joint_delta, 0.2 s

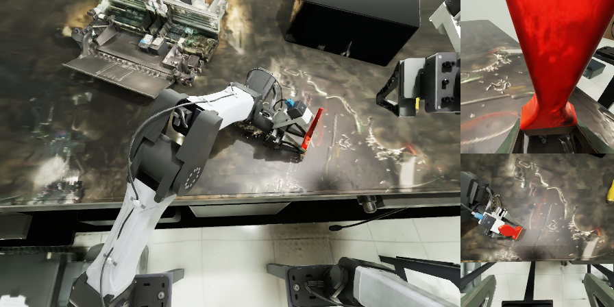R joints -13 77 99 -85 -5 -12, 271 -280 299, 45 -1 -89, -1 -100 1, 92. L joints -35 148 110 -30 77 66, 325 -202 47, -50 -84 -21, -86 50 3, 47. Camera 69 11 568, 41 -4 -91, -4 -100 3

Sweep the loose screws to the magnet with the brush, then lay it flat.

R500500500500500500501 L552498524391491636454
